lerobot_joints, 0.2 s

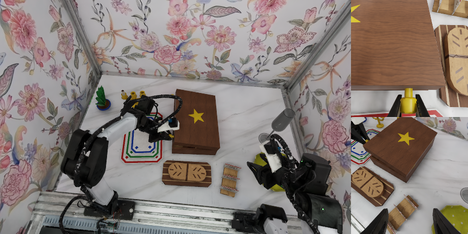R joints -7 30 49 -62 -32 -27, 170 -231 241, 67 46 -58, 57 -82 1, 56. L joints -18 97 63 -38 41 61, 302 92 110, 3 -70 -71, -100 -6 1, 17. Camera -101 41 899, 54 4 -84, 9 -100 2
{"right_j1.pos": -6.7, "right_j2.pos": 29.9, "right_j3.pos": 48.5, "right_j4.pos": -61.9, "right_j5.pos": -32.3, "right_j6.pos": -27.5, "right_grip.pos": 60, "left_j1.pos": -18.0, "left_j2.pos": 96.9, "left_j3.pos": 63.0, "left_j4.pos": -37.7, "left_j5.pos": 41.5, "left_j6.pos": 61.4, "left_grip.pos": 18}

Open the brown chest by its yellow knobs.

{"right_j1.pos": -6.7, "right_j2.pos": 29.9, "right_j3.pos": 48.5, "right_j4.pos": -61.9, "right_j5.pos": -32.3, "right_j6.pos": -27.5, "right_grip.pos": 60, "left_j1.pos": -20.2, "left_j2.pos": 93.1, "left_j3.pos": 70.5, "left_j4.pos": -42.5, "left_j5.pos": 46.2, "left_j6.pos": 54.9, "left_grip.pos": 14}
